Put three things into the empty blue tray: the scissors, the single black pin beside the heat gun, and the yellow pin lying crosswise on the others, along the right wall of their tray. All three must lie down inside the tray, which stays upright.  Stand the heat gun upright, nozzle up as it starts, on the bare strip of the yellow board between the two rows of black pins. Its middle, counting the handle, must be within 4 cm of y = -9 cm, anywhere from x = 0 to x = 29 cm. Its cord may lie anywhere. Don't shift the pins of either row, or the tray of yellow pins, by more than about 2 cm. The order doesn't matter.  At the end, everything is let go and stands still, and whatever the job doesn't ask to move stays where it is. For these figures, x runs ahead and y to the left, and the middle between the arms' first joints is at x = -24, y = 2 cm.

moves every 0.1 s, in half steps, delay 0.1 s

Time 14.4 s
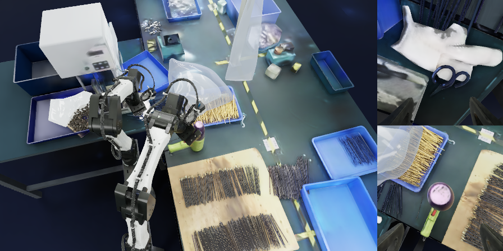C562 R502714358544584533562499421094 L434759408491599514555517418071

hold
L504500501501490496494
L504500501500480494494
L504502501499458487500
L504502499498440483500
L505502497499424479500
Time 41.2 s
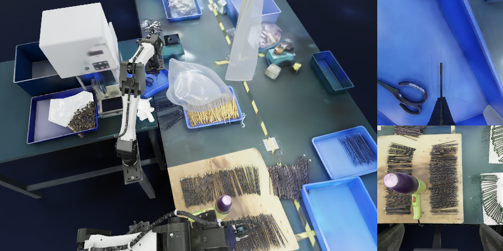C562 R522700257546588510522499403093 L455767470500599512599499514000

L511546505497496505500
L511544507498496506500
L509544504497496505500
L510546503497496505500
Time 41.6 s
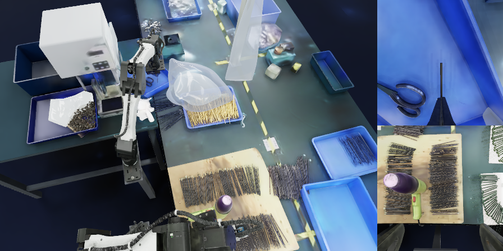C562 R522700257546588510522499403093 L456767470499599512599499514000

L508540502497498505500
L503524503
L498506506
L498502508
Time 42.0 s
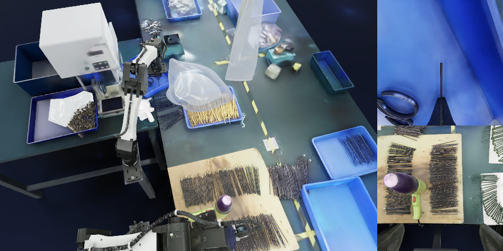C562 R522700257546588510522499403093 L457772469497600509599501515000

L498504506
L498504501
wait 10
L498502499500500500524
L498502499500500500524
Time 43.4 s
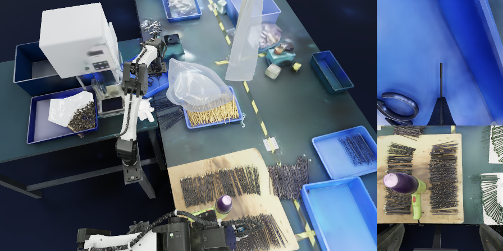C562 R522700257546588510522499403093 L457772470498599510599501515004

L494502498499500502517
L481504495
L483504495
L483504495
L481494493
L482486491
L475456485501500502500
L468426481505502503500
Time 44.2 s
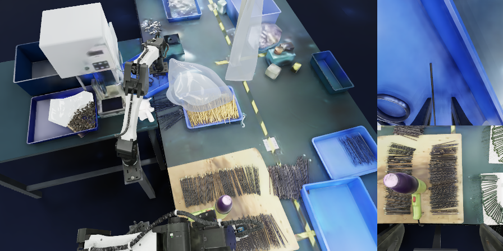C562 R522700257546588510522499403093 L460772471498599512599500513024

L464396456507506504500
L472364433508510502500
L503364391511516499500
L529378363510522494500
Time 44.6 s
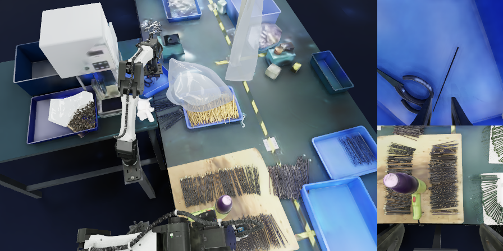C562 R522700257546588510522499403093 L451767463494599509599504515024

L542408339508524492500
L557428345511526490500
L562440347511530488500
L562444349511532488500
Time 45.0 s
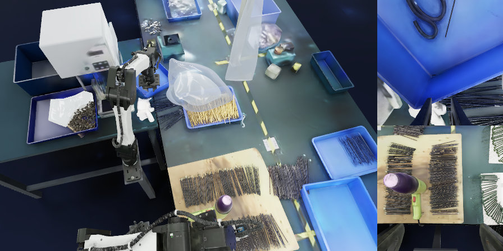C562 R522700257546588510522499403093 L451758434493600505599507508024

L564448347512538487500
L567452344510546486500
L570460341507556487500
L571464337504562486500
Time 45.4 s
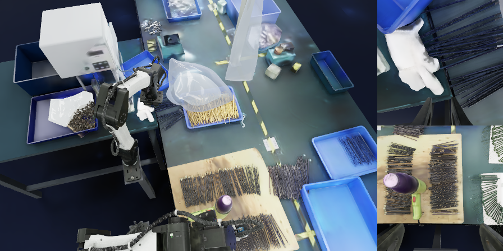C562 R522700257546588510522499403093 L457755408495600508599506490024

L580470337499570487500
L582476333496574491500
L610480371494580492500
L630482406493584494500
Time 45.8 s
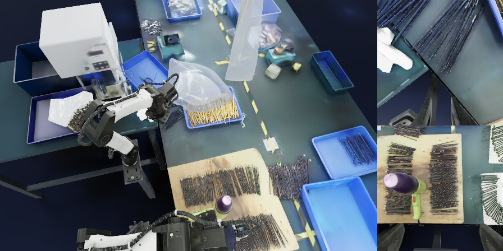C562 R522700257546588510522499403093 L469753385501599512588505454024

L654482457496582493500
L680476491497586487500
L694470515499580479500
L700468525500574475500
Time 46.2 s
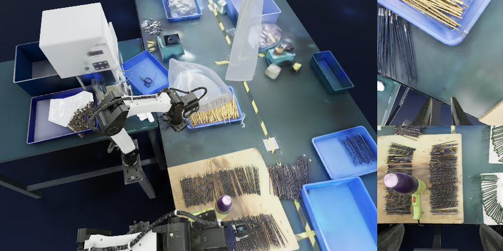C562 R522700257546588510522499403093 L489755380499600509564507423024

L699466531500560475500
L696464532498548475500
L689464535498536475500
L680464530495530478500
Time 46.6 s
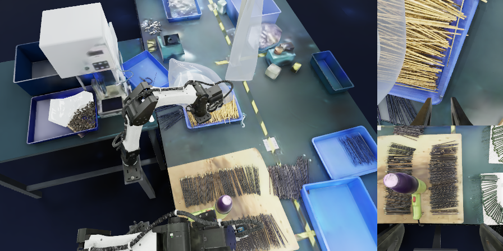C562 R522700257546588510522499403093 L518755392508599512545507411024

L658472518494526482500
L637482507491522487500
L595504485487520493500
L569520472487518495500
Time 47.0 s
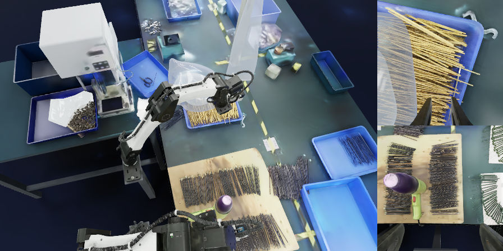C562 R522700257546588510522499403093 L543756404518597516540508409024

L540522459486516496500
L534512455487516495500
L534492455488514491500
L534480455490514489500
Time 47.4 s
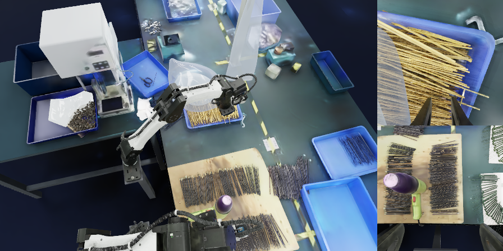C562 R522700257546588510522499403093 L546763405515598514538507408024

L532474455490514489500
L532474457490514489500
L534474457490514489500
L534474457490514489500
L529476460490512491500
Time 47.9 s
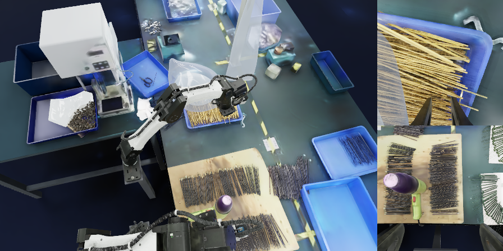C562 R522700257546588510522499403093 L547763404516598513537506407024

L518484470491508494500
L505492483494504498500
L495498495
L494498500
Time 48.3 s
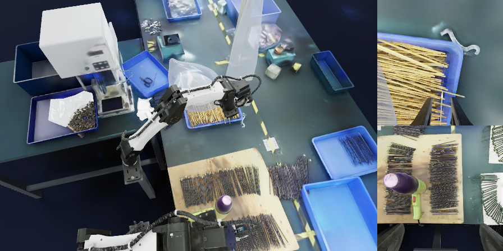C562 R522700257546588510522499403093 L551761400521597509533501405024

L495498503
L497498503
L497500503
L499500504
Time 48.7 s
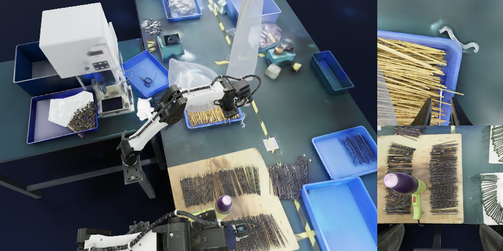C562 R522700257546588510522499403093 L551760400520598508532501405024

L499500504
L499500504
L499500504
hold
L492508500501504502492
L484516500500508506492
L482524499500508508495
L480528497497506510500
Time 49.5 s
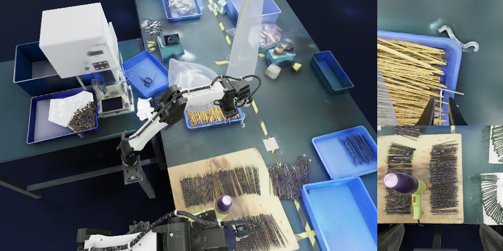C562 R522700257546588510522499403093 L550761399520598508531501405017

L482532497497504510500
L482538497497502510500
L483544495495502511500
L485548494495500511500
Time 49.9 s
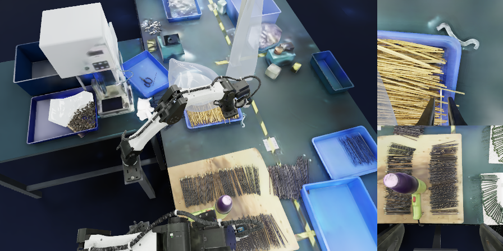C562 R522700257546588510522499403093 L550762399519598507528502404017

L486540496496500509500
L488530497498500508500
L490520497
L490518497
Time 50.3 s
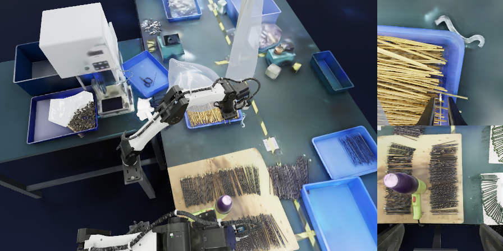C562 R522700257546588510522499403093 L549765399516599506528501404017

L490518497
L490518497
L490518497
L490516497
L494512500
L498506501
L499504502
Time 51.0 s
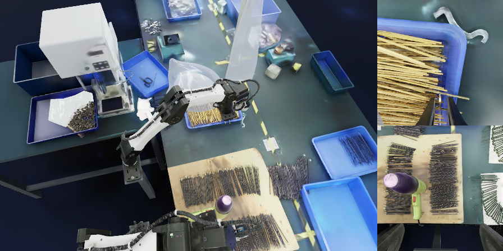C562 R522700257546588510522499403093 L548767398514599505528501404017

L499504502
hold
L500502500500500500484
L500504500500500500484
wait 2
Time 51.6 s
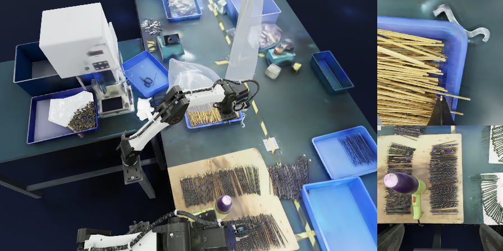C562 R522700257546588510522499403093 L548767398514599505528501404000

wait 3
L498500499
L498494499
L498488499
L500468500
L502448501
L502440501
L502434501
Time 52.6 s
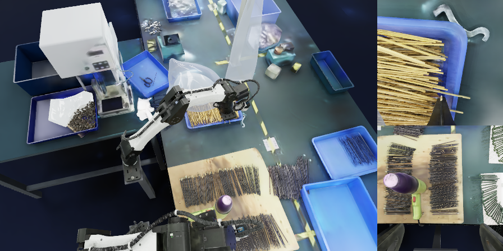C562 R522700257546588510522499403093 L548766399513599505527501404000

L500450500
L498464499
L498472499
L502472501
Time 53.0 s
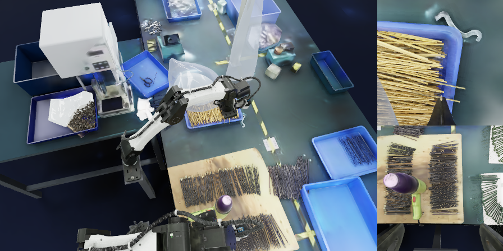C562 R522700257546588510522499403093 L548762399513599505527501404000

L504472501
L506472502
L505474503
L502482501
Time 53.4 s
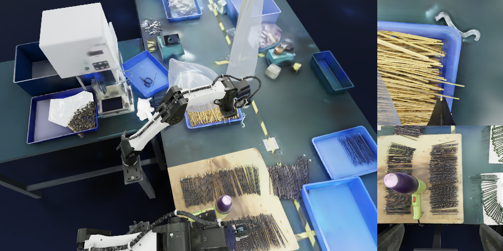C562 R522700257546588510522499403093 L548760399513599505527501404000

L500490500
L500494500
L500494500
L502494501
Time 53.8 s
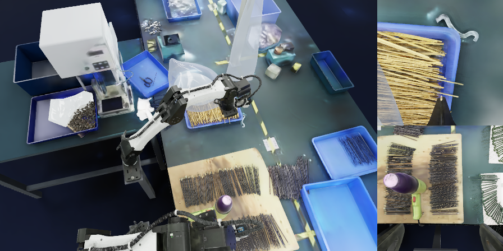C562 R522700257546588510522499403093 L548759399513599505528501404000

L502494501
L502494501
L502494501
L502494501
L502494501
L502494501
L502494501
L502494501
L501496502
L502496501
L502496501
L502496501
L501496502
L491488496
L480478489
L453462473499494498500
L435442464500490494500
L405438451502474492500
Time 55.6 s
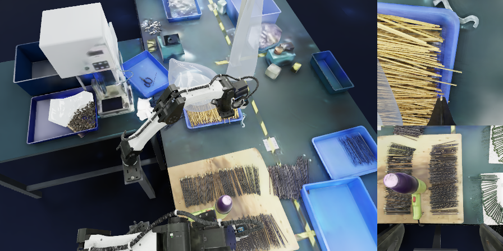C562 R522700257546588510522499403093 L542758395510599504529501404000

L388442444505460489500
L371462440504444491500
L369480439506432493500
L369494447505420495500
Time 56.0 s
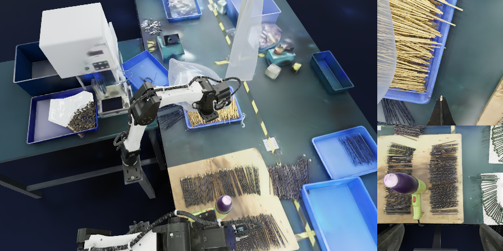C562 R522700257546588510522499403093 L519748385510599505547500412000

L363500456505410497500
L370502477505402497500
L376500491507396498500
L380502508506394500500
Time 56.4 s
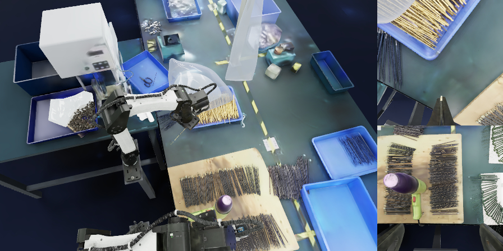C562 R522700257546588510522499403093 L497746377508599510579500439000

L373508519503392503500
L368508557502402507500
L364510585502412509500
L380510620501438511500
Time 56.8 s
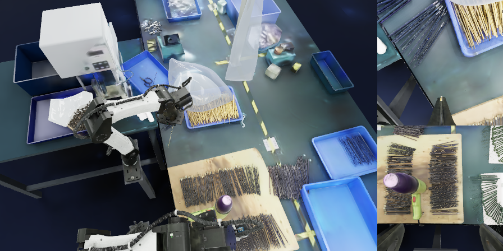C562 R522700257546588510522499403093 L481744383506599516599497486000

L395512634501462513500
L418510648503482513500
L439506664504496509500
L455506674508504508500
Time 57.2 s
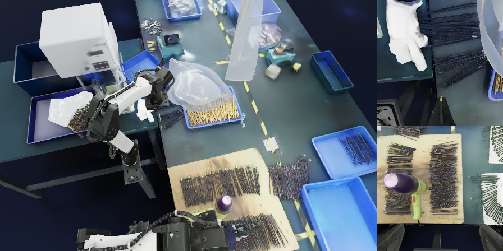C562 R522700257546588510522499403093 L463745404497599516598500518000

L462506680511508505500
L471508683513512505500
L473510683513512505500
L475512686513512505500
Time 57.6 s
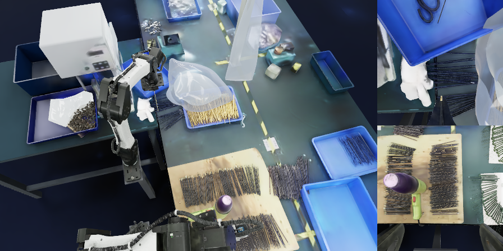C562 R522700257546588510522499403093 L457744432495598520598500521000

L473516683511512507500
L473522677509510506500
L471526666506510508500
L475558630496508507500
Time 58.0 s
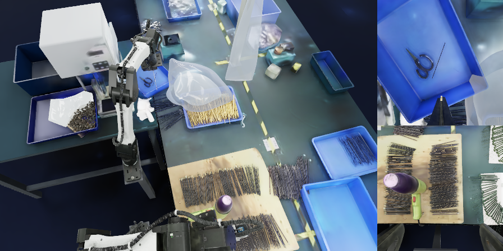C562 R522700257546588510522499403093 L454742464496595531598498520000

L477592595488506507500
L484624545476506506500
L490640514472504503500
L493626496473504501500
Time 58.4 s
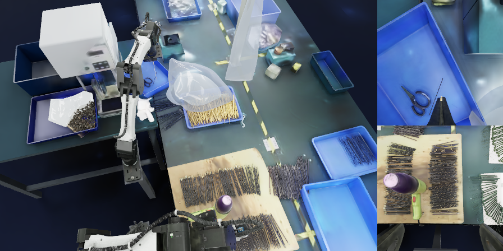C562 R522700257546588510522499403093 L451751481495594532598499520000

L495604497479504501500
L496584499484504500500
L498574501488504499500
L498560499490504499500
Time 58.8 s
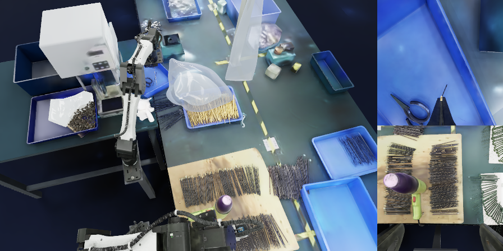C562 R522700257546588510522499403093 L451762481493597525598502520000

L499552498490504499500
L497548497490504499500
L497548497490504497500
L497546495490504499500
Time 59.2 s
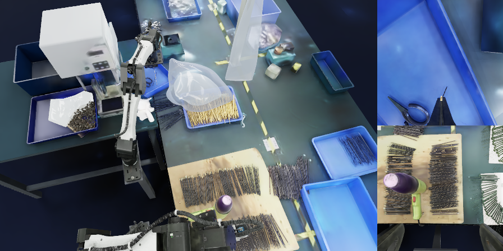C562 R522700257546588510522499403093 L451763481493597524598502520000

L497546495490504499500
L497540495492504500500
L499526496494504498500
L500508500
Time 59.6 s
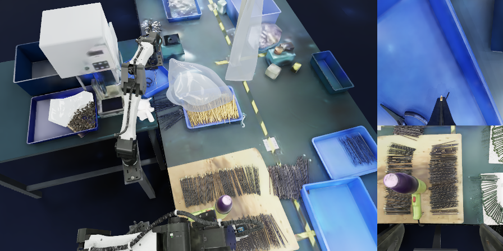C562 R522700257546588510522499403093 L451768481494598521598502519000

L501506498
L501506498
L500506500
L500506500499500502522
